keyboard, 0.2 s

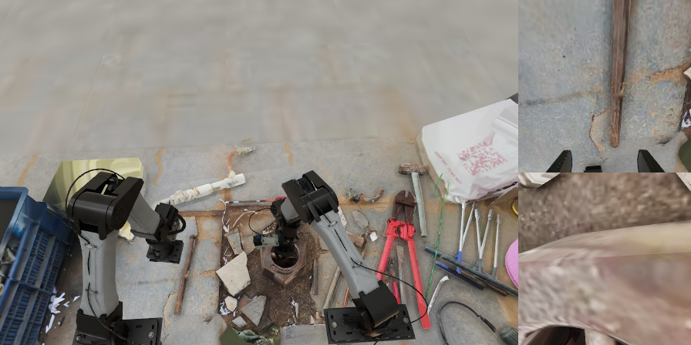R 61 1171 398, -19 94 -30, 0 30 95, 20. L -308 1043 350, 0 100 -1, 100 0 -10, 49. Camera 1201, -1 83 55, 100 1 0

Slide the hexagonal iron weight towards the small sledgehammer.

R> x8
